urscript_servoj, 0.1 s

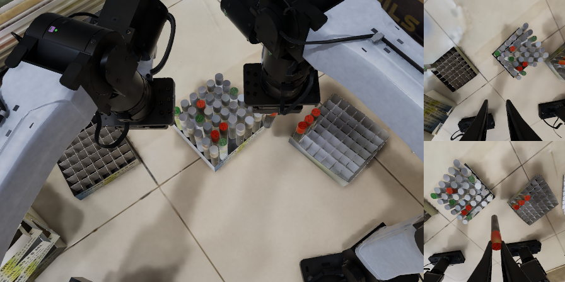R joints 26 90 89 -85 3 35, 260 -115 207, 8 -2 -100, -17 -99 1, 15. L joints -30 88 88 -76 -3 -20, 274 79 219, 23 -8 -97, -18 -98 4, 30. Camera 6 0 705, 40 -1 -92, -15 -99 -5
servoj([0.4481, 1.5757, 1.5530, -1.4833, 0.0605, 0.6165]) # right
rq_move(215) # right
servoj([-0.5310, 1.5309, 1.5335, -1.3317, -0.0477, -0.3491]) # left
rq_move(173) # left

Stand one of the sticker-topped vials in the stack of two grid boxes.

servoj([0.3362, 1.4084, 1.4107, -1.4223, 0.0893, 0.4161]) # right
rq_move(230) # right
servoj([-0.6041, 1.6074, 1.5223, -1.2943, -0.0482, -0.4355]) # left
rq_move(174) # left
